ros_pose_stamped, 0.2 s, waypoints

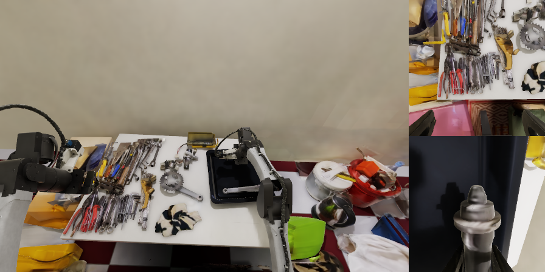R 608 -209 51, 48 11 -87, 87 7 49, 30. L 271 341 312, 47 0 -88, -1 -100 0, 93. Camera -42 -30 858, 70 -1 -71, 2 -100 4
right_pose: {position: {x: 0.6079, y: -0.2088, z: 0.0508}, orientation: {x: 0.649, y: 0.718, z: 0.206, w: 0.146}}
right_gripper: {position: 0.0298}
left_pose: {position: {x: 0.2713, y: 0.3414, z: 0.3118}, orientation: {x: 0.970, y: -0.007, z: 0.242, w: 0.000}}
left_gripper: {position: 0.0932}

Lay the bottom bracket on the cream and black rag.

right_pose: {position: {x: 0.6108, y: -0.1950, z: 0.1023}, orientation: {x: 0.632, y: 0.715, z: 0.244, w: 0.172}}
right_gripper: {position: 0.0000}
left_pose: {position: {x: 0.2713, y: 0.3414, z: 0.3119}, orientation: {x: 0.970, y: -0.007, z: 0.242, w: 0.000}}
